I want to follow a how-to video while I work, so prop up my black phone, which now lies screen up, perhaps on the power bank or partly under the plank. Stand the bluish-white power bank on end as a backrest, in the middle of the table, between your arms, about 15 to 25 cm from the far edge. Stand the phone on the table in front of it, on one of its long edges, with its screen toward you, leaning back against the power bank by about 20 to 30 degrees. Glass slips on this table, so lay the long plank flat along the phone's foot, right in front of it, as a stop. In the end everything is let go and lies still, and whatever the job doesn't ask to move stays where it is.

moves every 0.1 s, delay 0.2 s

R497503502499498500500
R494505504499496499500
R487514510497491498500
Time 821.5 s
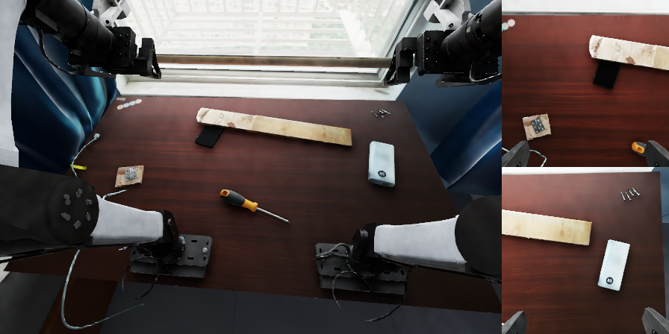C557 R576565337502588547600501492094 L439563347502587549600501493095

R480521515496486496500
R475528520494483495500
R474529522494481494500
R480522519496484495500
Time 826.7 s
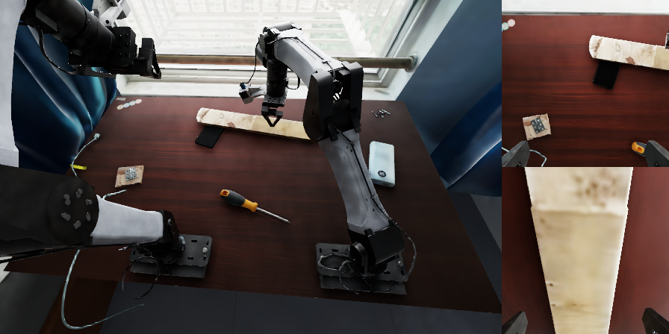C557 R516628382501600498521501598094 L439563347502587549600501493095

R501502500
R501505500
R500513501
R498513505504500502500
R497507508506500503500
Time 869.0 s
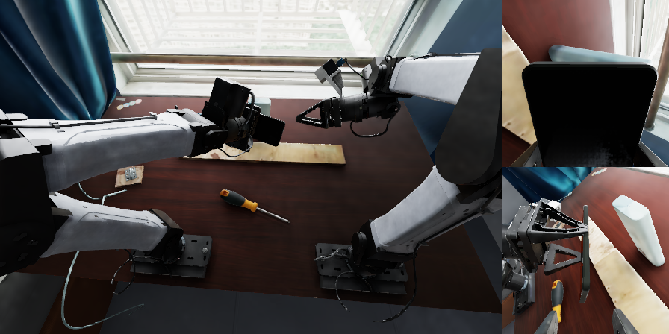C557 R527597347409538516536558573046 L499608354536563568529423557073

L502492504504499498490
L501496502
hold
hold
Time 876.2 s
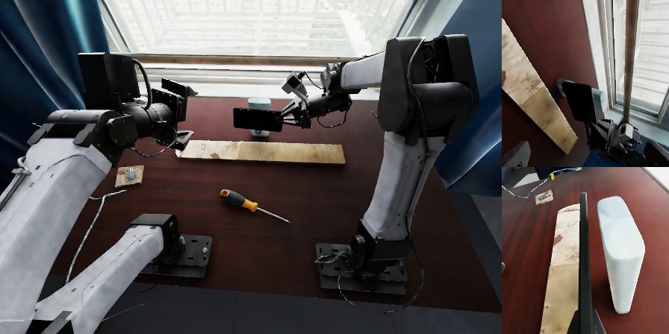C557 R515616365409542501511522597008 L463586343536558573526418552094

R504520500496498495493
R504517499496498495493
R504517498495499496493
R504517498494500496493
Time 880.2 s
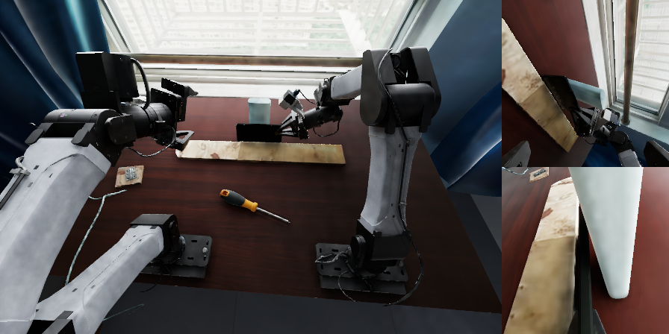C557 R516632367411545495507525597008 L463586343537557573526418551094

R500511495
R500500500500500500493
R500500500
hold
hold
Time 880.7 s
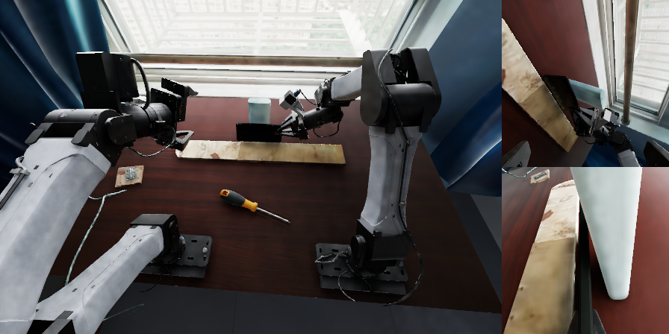C557 R516632366410543496507524597008 L463586343537557573526418551094

R501501500499500499493
R501501500498500499493
R501501500494500499493
R501501499490500499493
R501501499488500499493
R502501497487500498493
R502501496489499498493
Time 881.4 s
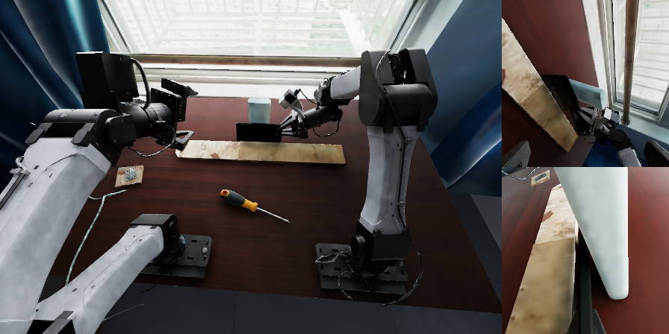C557 R516632367410543494507529595008 L463586343537557573526418551094

R501501495490499499493
R501500495493499499493
R501500496496499499493
R501500497
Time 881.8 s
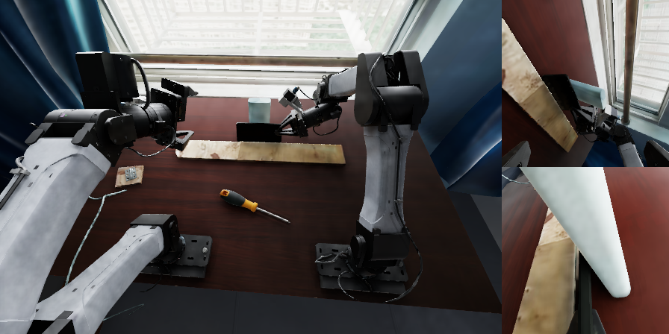C557 R516633367410543490507538592008 L463586343537557573526418551094

R501500498
R501500498
hold
hold
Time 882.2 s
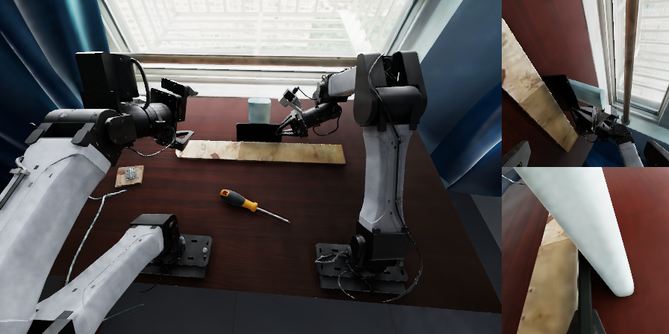C557 R516633367410542488507540591008 L463586343537557573526418551094

hold
R501500499500500499523
R500500499499500499523
R500500499500500500518
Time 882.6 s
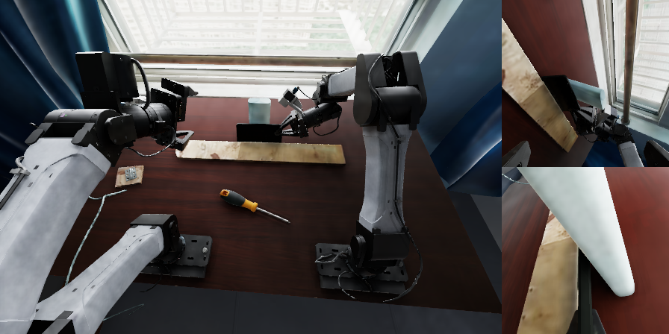C557 R516633366410543488507540591010 L463586343537557573526418551094

hold
hold
hold
R504498501
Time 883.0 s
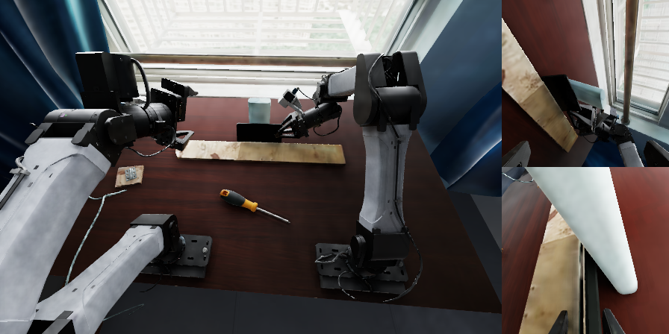C557 R516633366411543487507541591029 L463586343537557573526418551094

R508497501502500500500
R520494500504501500500
R531491499505501500500
R538478487506504496500
R541466475507506491500
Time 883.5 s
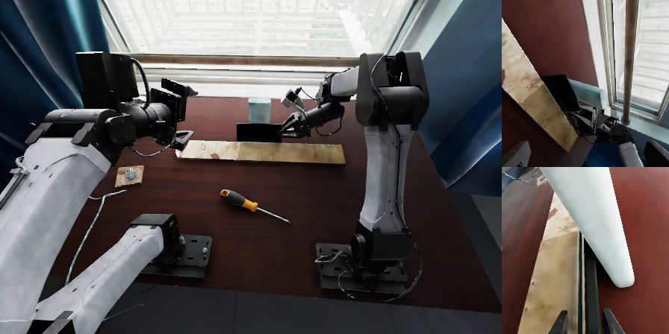C557 R519633366410543489507539592029 L463586343537557573526418551094

R537452463507509487500
R535442464511510484500
R532447468510511484500
R529458470507511484500
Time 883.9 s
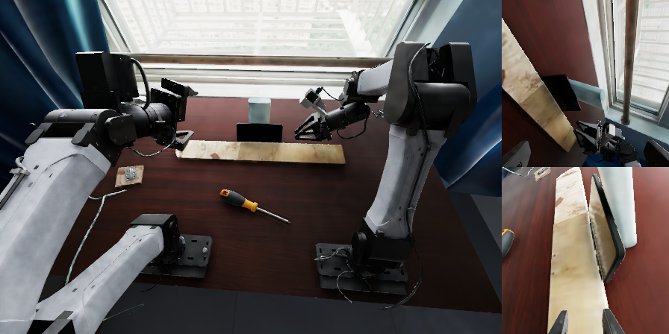C557 R531627358413548495516538591029 L463586343537557573526418551094

R522475478503509488500
R516485483500507491500
R509493490499505495500
R505497493498503497500
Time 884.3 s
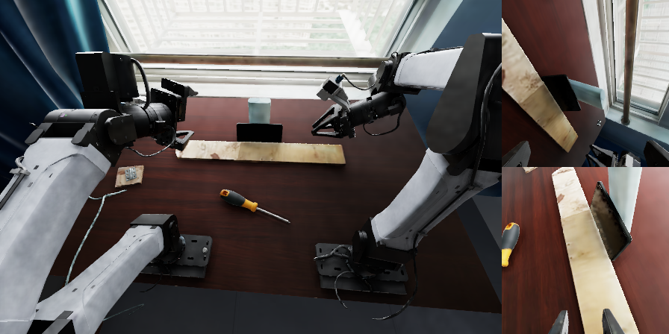C557 R540611349421560510530523593029 L463586343537557573526418551094

R502497495
R501495497
R501495497
R500495497
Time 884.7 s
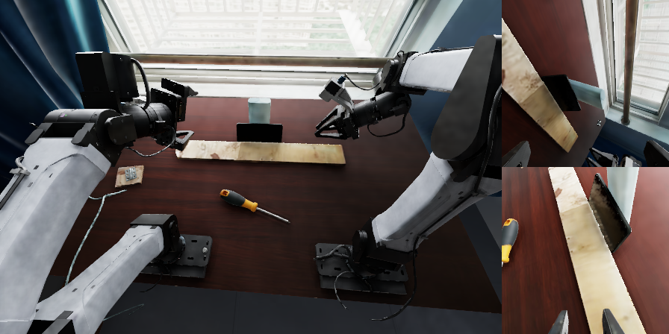C557 R542610347424563511533524591029 L463586343537557573526418551094

R500495497
R500496498
hold
hold
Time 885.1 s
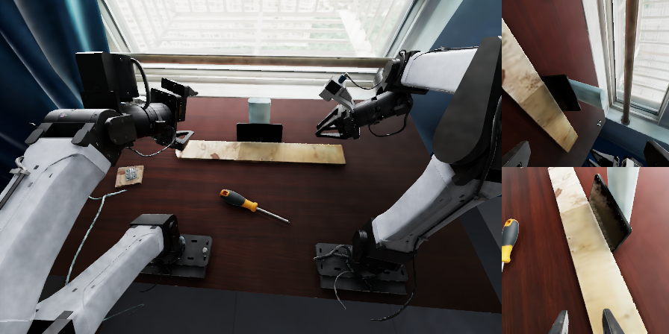C557 R542609346424564512534523591029 L463586343537557573526418551094

hold
hold
hold
hold
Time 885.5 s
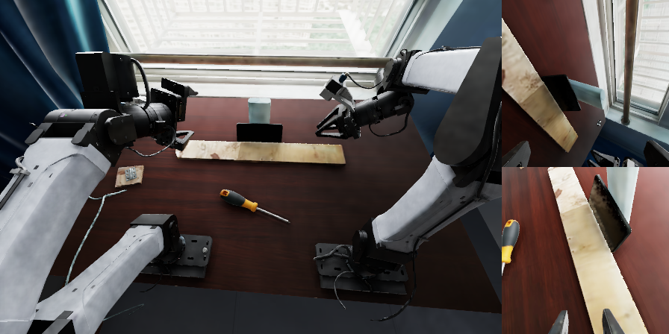C557 R542609346424564512535523591029 L463586343537557573526418551094

hold
hold
hold
hold
